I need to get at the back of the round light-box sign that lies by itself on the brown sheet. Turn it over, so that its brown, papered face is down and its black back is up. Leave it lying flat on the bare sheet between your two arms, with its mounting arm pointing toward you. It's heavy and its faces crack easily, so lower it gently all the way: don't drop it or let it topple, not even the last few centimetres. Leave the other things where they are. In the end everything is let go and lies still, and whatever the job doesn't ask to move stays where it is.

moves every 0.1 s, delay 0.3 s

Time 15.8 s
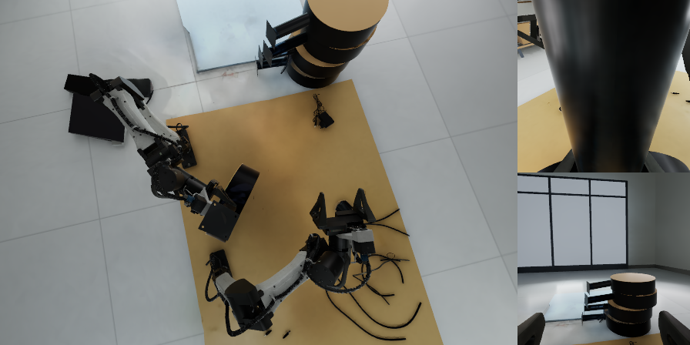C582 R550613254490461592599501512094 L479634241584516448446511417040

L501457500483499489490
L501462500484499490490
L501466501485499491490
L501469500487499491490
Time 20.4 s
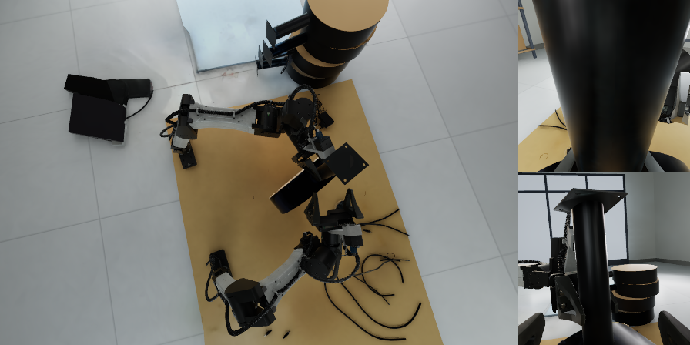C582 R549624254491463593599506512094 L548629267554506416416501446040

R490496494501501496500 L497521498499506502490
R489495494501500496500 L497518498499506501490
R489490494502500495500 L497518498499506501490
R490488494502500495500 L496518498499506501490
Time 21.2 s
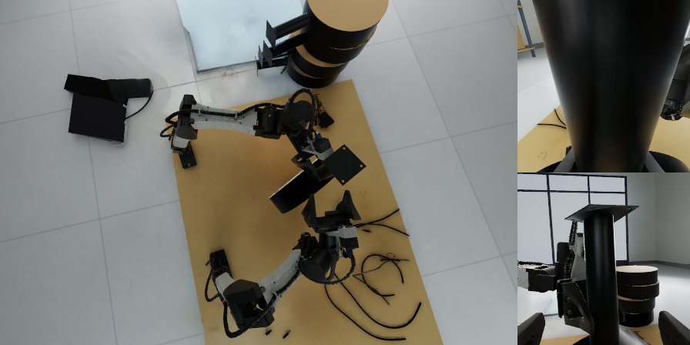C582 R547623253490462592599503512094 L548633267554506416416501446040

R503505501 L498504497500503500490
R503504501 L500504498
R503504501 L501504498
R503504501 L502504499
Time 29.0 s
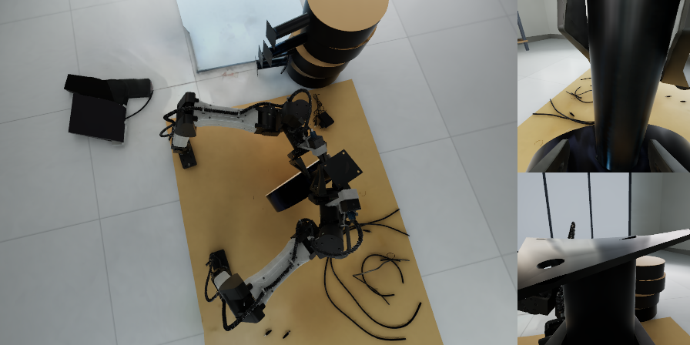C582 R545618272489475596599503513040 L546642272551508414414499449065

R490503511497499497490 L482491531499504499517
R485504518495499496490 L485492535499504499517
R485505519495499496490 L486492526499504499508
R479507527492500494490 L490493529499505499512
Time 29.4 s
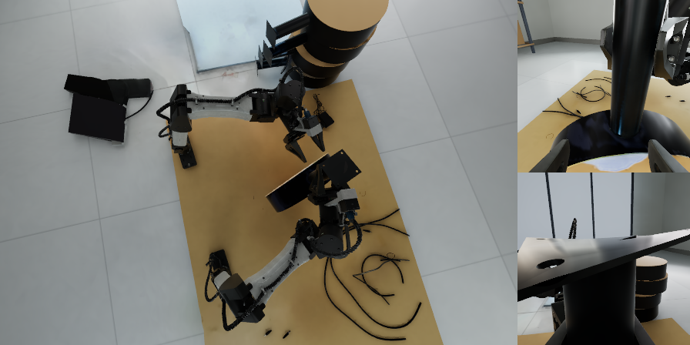C582 R544618272487476596599502514040 L542638285552506415415499447069

R475509533490501493490 L493495530499505500512
R479510529491501494490 L495495524499505500507
R479513531490501494490 L500500526499504501500
R479515532488501494490 L505509525499505503500
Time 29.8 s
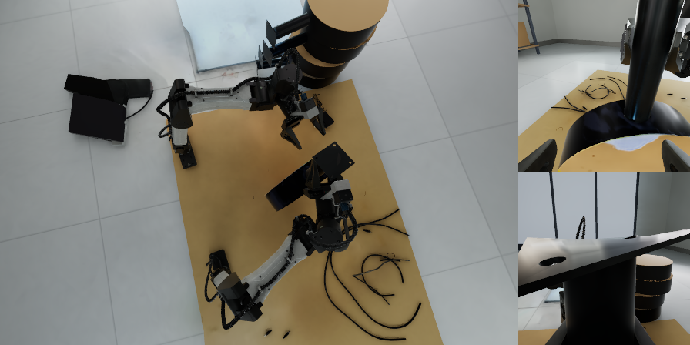C582 R539618278484480597599499516040 L541637296553505415415500447090

R482516530488502495490 L508514522499505505500
R478519531488499494490 L508515522498504505500
R477521530487497494490 L506514520498504505500
R480521527488496495490 L504512515498504505500
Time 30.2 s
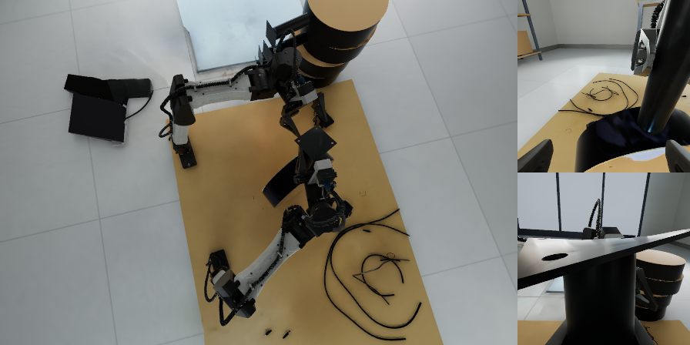C582 R530619287480488597598492520040 L541633305552504415415505448093

R475524524488493494490 L504510513498504504500
R470525520488490493490 L503511511497503505500
R472525517489490493490 L503511509497503505500
R468528513489488493490 L503511507497503505500
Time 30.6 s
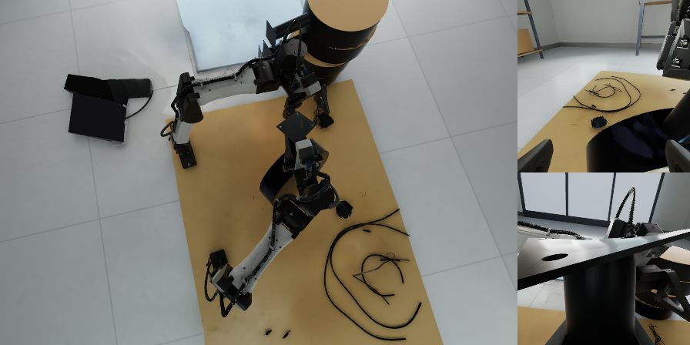C582 R521621296474499596596487526040 L543634312552505415415504448093

R464529508489487492490 L502509506498503504500
R467529506490487493490 L502509504498503504500
R465531502490486492490 L501509503498503504500
R465532499490486492490 L501510503497503504500
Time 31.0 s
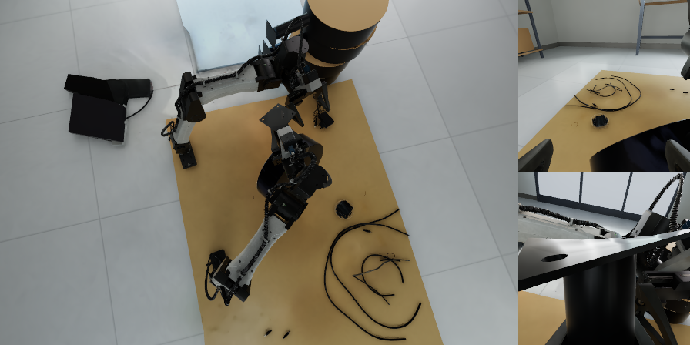C582 R511624301465509593591482536040 L544635314552505415414504448093

R468531497490487492490 L501510503497503504500
R468533494490487492490 L501511503497503504500
R467535491491486492490 L502510503498502504500
R469533490492487492490 L501505501498501503500
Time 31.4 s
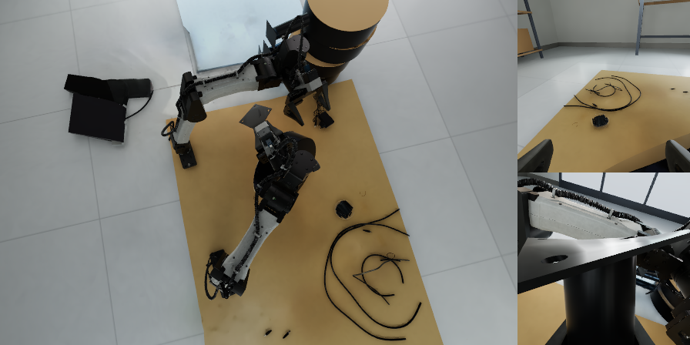C582 R498629303453518587583477550040 L544635314551505414414504449093

R470534486492487492490
R469535483492486492490 L498497499
R474534482492488492490 L499496499
R475535477493488491490 L499497499
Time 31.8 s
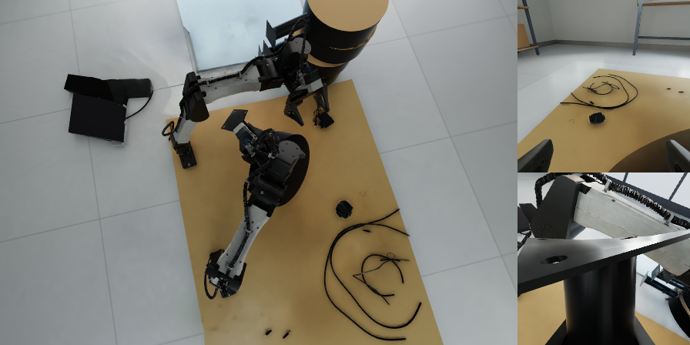C582 R486634302444527578574473562040 L545638315550505413413500450093

R475535473493488491490 L499497499
R479534472494489491490 L499497499
R481534470494489490490 L499498499
R482535467494489490490 L499498499
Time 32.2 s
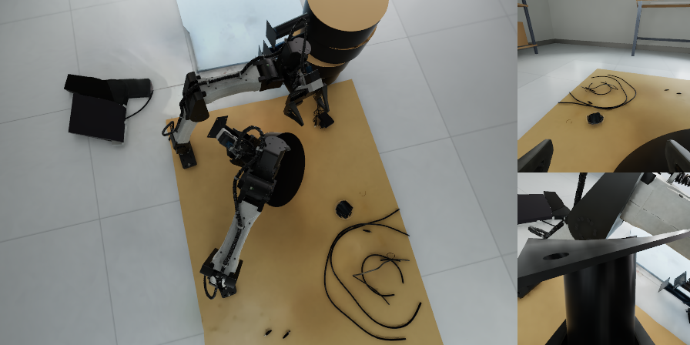C582 R474640299436535569562470572040 L545638315549504413413498451093

R486533469494491490490
R487535466495491489490
R488536464495491489490
R491534465495492489490
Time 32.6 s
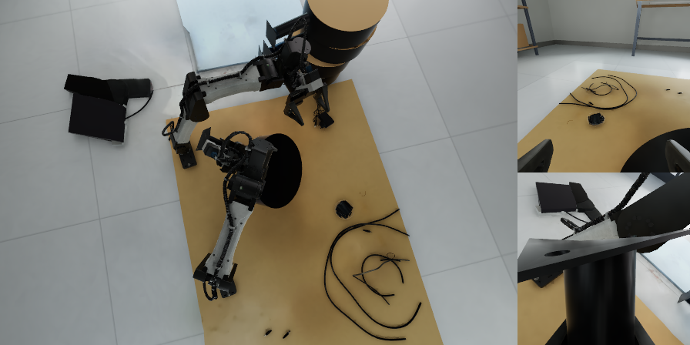C582 R464647293431541559549467581040 L545638315549504413413500451093

R493534464495492489490
R494536462496492488490 L499498499
R496534463496493489490 L499497499
R498535462496492488490 L499497500
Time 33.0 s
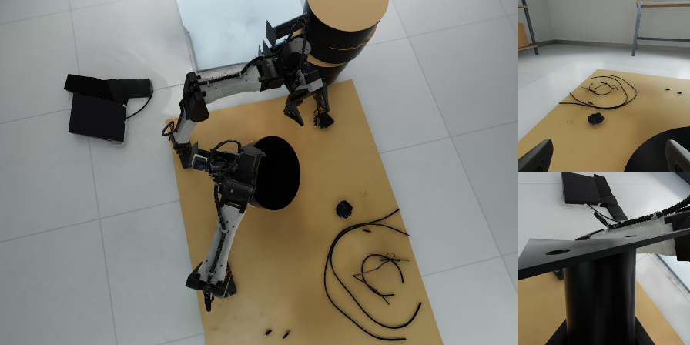C582 R455654285428548550536464586040 L545638315549504413413499451093

R499535461496492488490 L499497500
R501533462496493489490 L499497500
R502535460497493488490 L499497499
R503535458498492487490 L499497499
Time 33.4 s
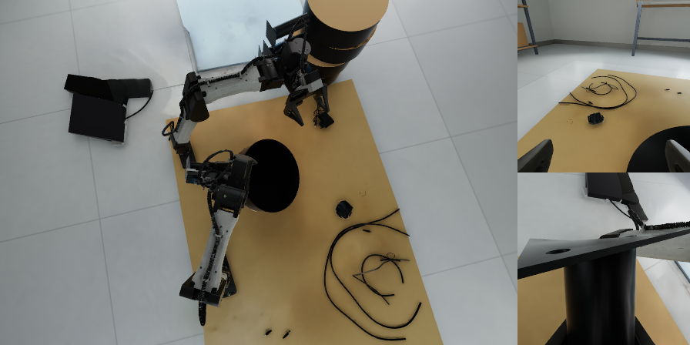C582 R449661276427553542523461589040 L545638315549504413413499451093

R504533461498493488490 L499497500
R505534462498494488490 L499498500
R505535462499494487490
R505532464499495488490
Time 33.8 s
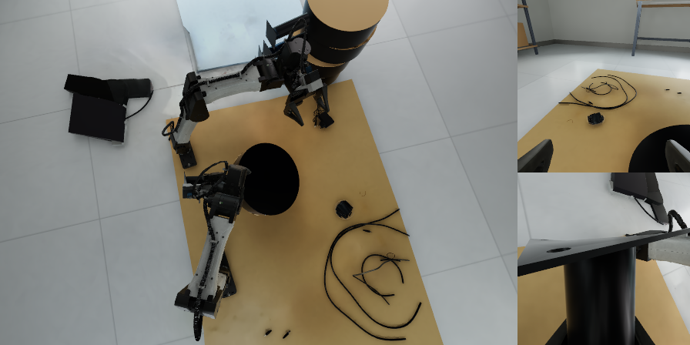C582 R445669265427559535509459591040 L545638315549504413413499451093

R505533466499495488490
R505534467500496488490
R505532470500497488490
R505535473501498488490
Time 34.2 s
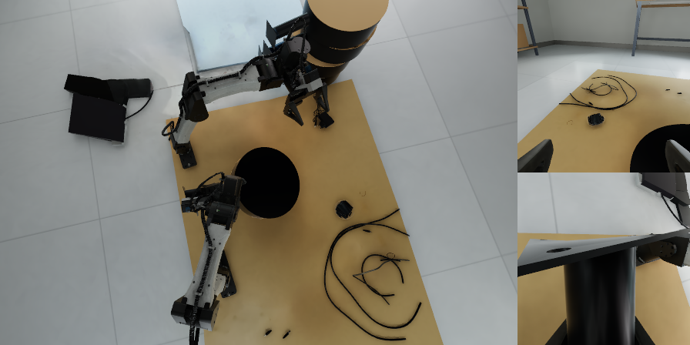C582 R443678255430566529496457590040 L544637315549504413413500451093

R505537476502498487490
R505534478501499488490
R505535482502500488490
R504536486503501488490
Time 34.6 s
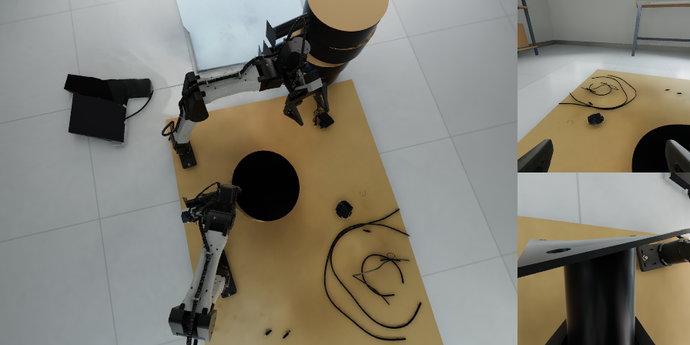C582 R441688247436572525485456588040 L544638315549504413413499451093

R504535489503502489490
R504531493502503490490
R505522497502505492490
R505517500502505494490
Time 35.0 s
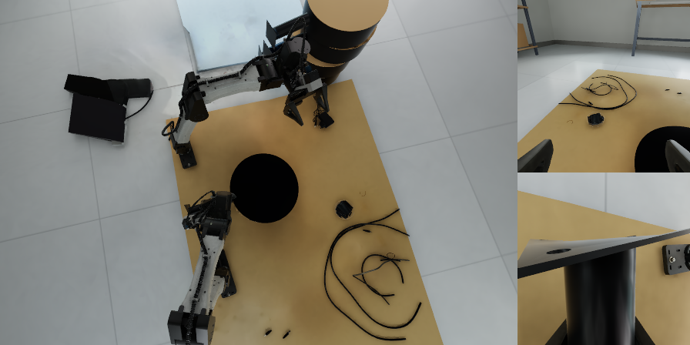C582 R440700241443578525476455586040 L544638315549504413413499451093

R506514500502505495490
R506513500502505495490
R506513500501505495490
R506512500501505495490
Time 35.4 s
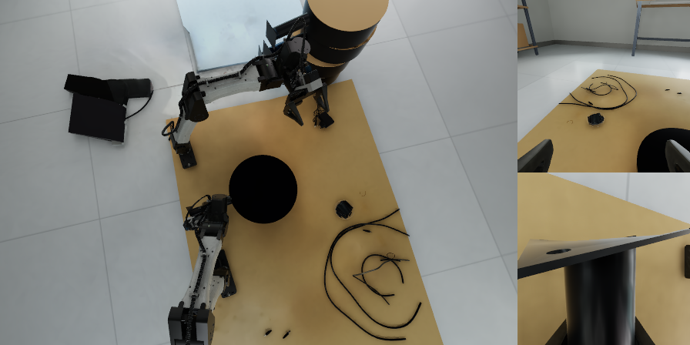C582 R439708240449582526471455585040 L544638315549504413413499451093

R506510500501505496490
R507511500500505495490
R507511500500505495490
R506512499500505496490
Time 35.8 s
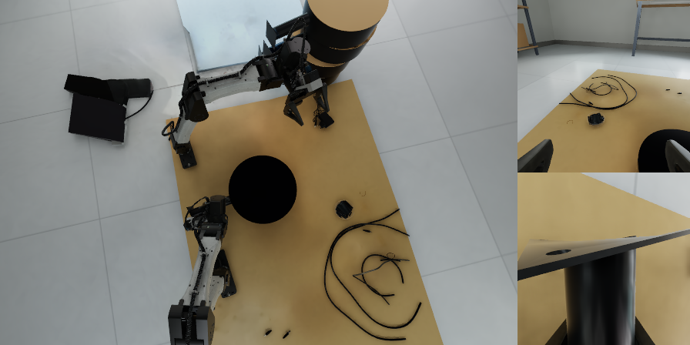C582 R438712239451583528470454584040 L544638315550504413413499450093

R507511499500505496490
R507510499499505496490
R507507500499504497490
R507506500499504498490
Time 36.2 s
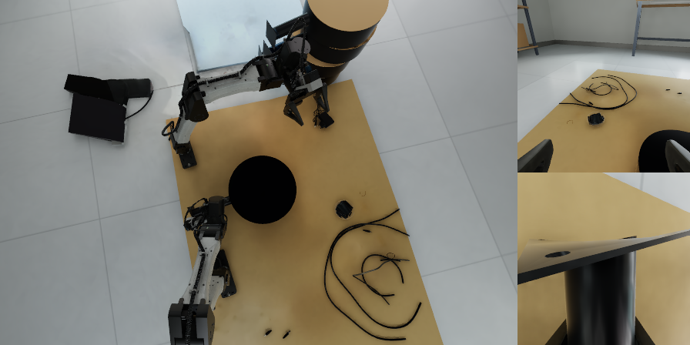C582 R438714239454584530469454583040 L544638315550504413413499450093

R507506499499504498490
R507506499499504498490
R507506499499504498490
R507505500499504498490
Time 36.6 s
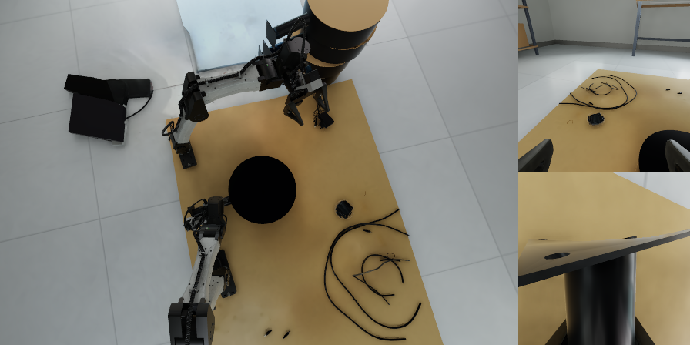C582 R438715239455584530469454583040 L544638315550504413413499450093

R506505500499504498490
R506504500498504499490
R505503500498504499490
R505502500498503499490
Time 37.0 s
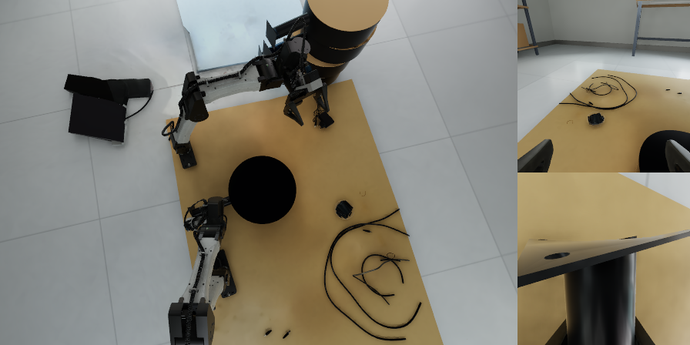C582 R438715239455584530469453583040 L544638315550504413413499450093

R504502499498503500490
R504502499498503500490
R504503499498503500490
R503504499498503500490
R503504498
R502505497
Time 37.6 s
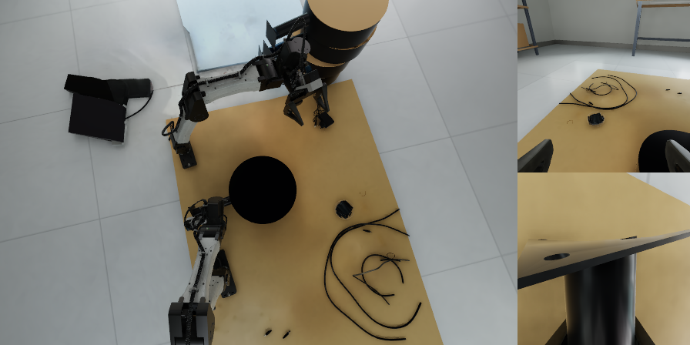C582 R439716240456584531469453583040 L544638315550504413413499450093

R501505497
R500504496
R500503496
R499503496
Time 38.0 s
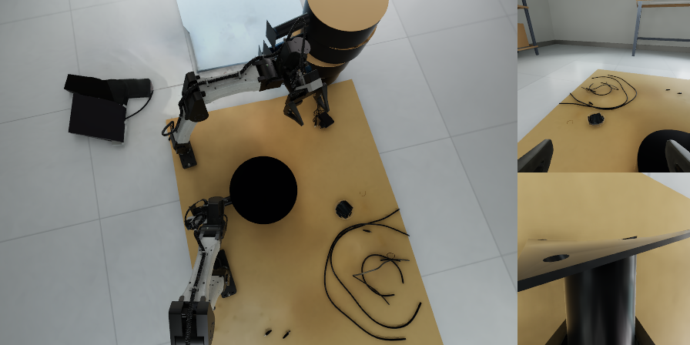C582 R439716240457585532470453583040 L544638315550504413413499450093

R499502496
R499502496
R499502495
R499502496
R499502496
R499502496
R499503496
R499504496
R499505496
R499505496
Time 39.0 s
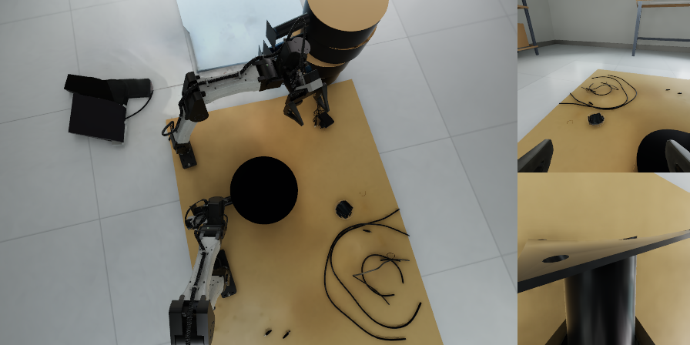C582 R440717240458585532470453583040 L544638315550504413413499450093

R499505496
R499505496
R499505496
R499505496
R499506496
R499505496
R498505496
R499505496
R499505496
R499506496
R499505496498500501533
R499505496498500501533
R498505496498499501528
R493506493500492498500
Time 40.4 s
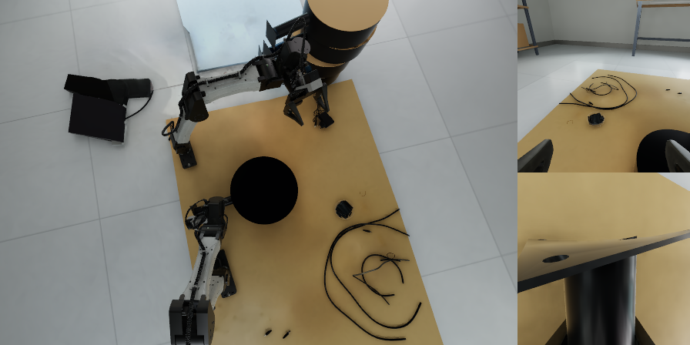C582 R440717240458585532471454584041 L544638315550504413413499450093

R493507492500491497500
R493507492500491497500
R494507493500491497500
R496504493500492497500
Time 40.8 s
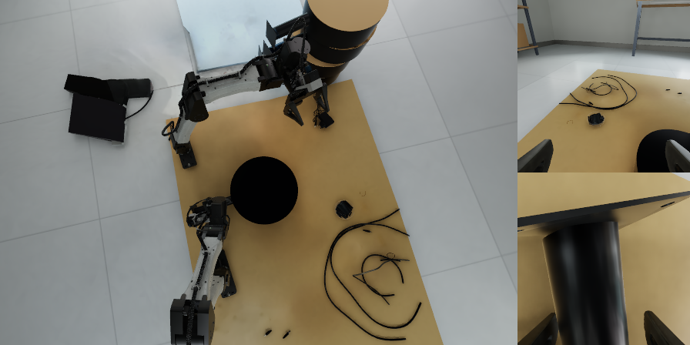C582 R442717242458584535479454586070 L544638315550504413413499450093

R497502492500492497500
R500496490500492497500
R503490489500492497500
R506480486500492497506
R509470485500493498506
R511455488502493498518
R510442493505492499515
R506432496506492499511
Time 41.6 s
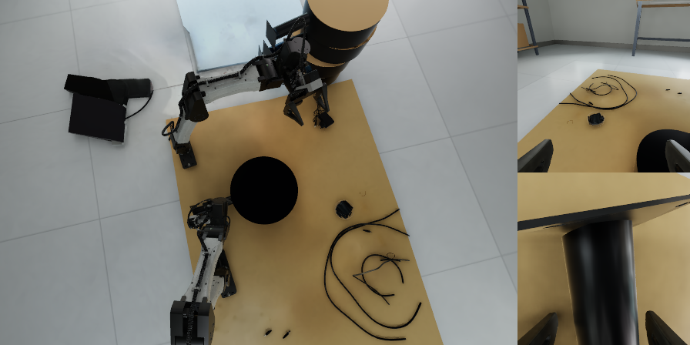C582 R443716239458585532478457587074 L544638315550504413413499450093

R503431494505491500500
R498437492504491501500
R496444490503492501500
R492455490503492502500
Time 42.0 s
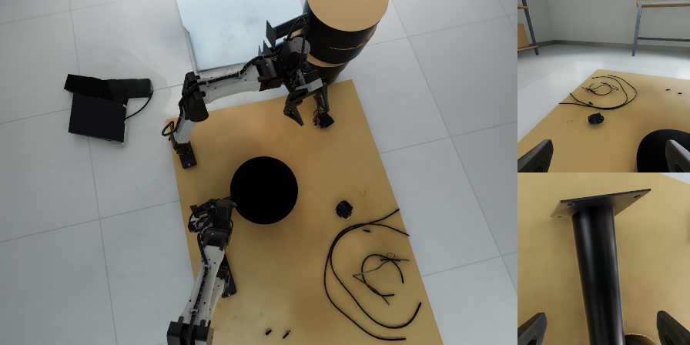C582 R448704237460586532478457588092 L544638315550504413413499450093

R491462492504492502500
R492471494505492502500
R492475496507492502500
R492476499508493502500
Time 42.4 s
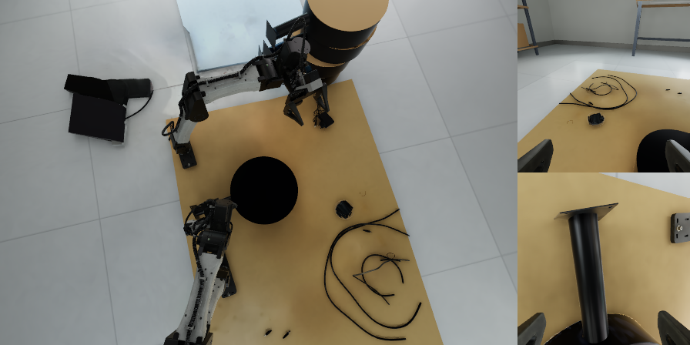C582 R450692237461587530477459588093 L544638315550504413413499450093

R493476501509493501500
R493476501509493501500
R493476502509493501500
R493479502508493502500
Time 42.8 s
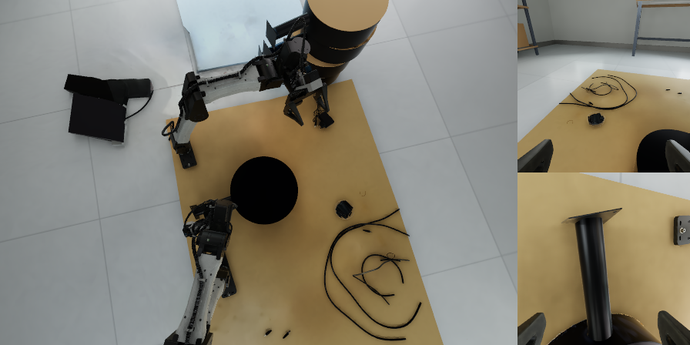C582 R450691235460588527476462589093 L544638315550504413413499450093

R494487501505495502500
R495496500502497501500
R497500499
hold
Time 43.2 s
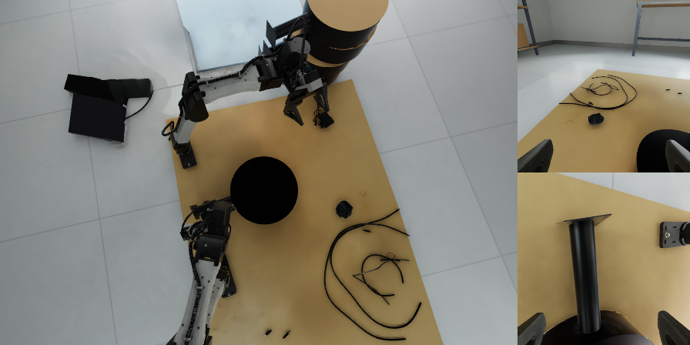C582 R449686236459586531473456586093 L544638315550504413413499450093

hold
hold
hold
hold
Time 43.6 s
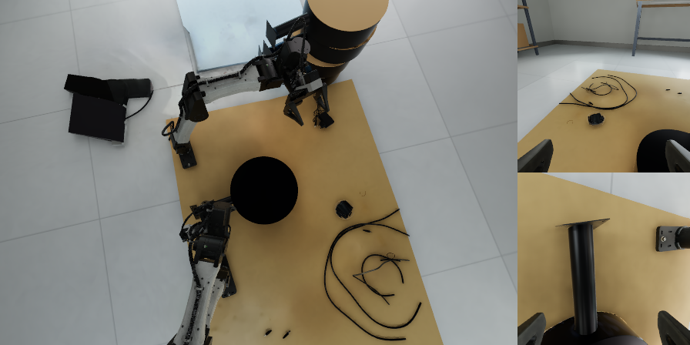C582 R448685235458585532472454584093 L544638315550504413413499450093

hold
hold
hold
hold
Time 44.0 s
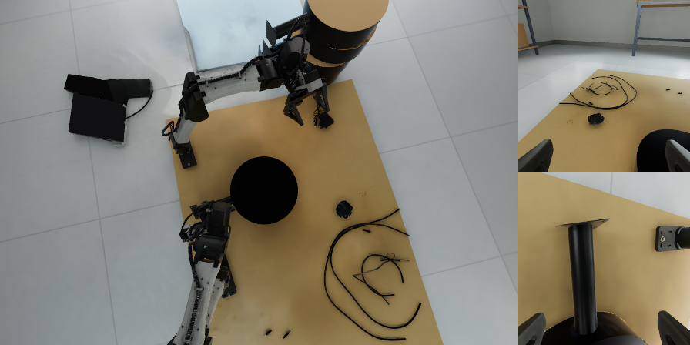C582 R448685235458585532472454584093 L544638315550504413413499450093

hold
hold
hold
hold
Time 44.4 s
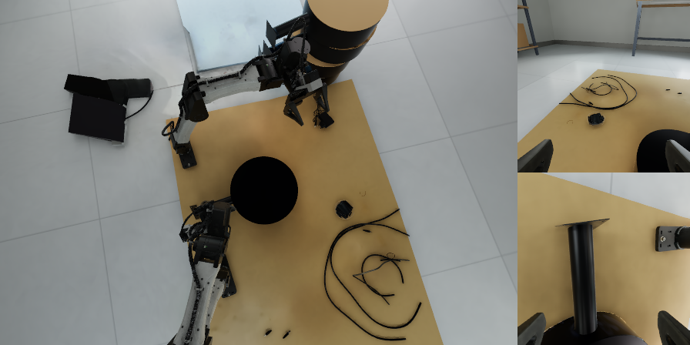C582 R448685235458585532472454584093 L544638315550504413413499450093

hold
hold
hold
hold
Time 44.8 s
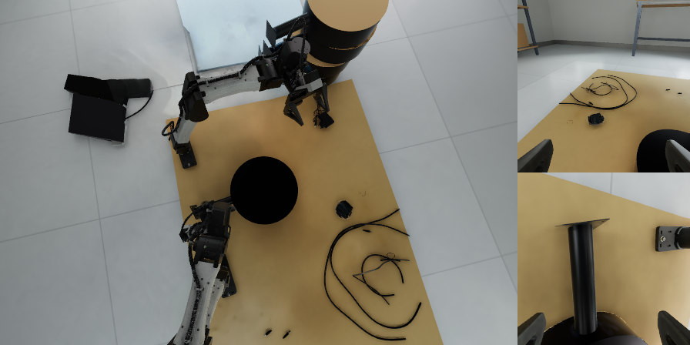C582 R448685235458585532472454584093 L544638315550504413413499450093

done
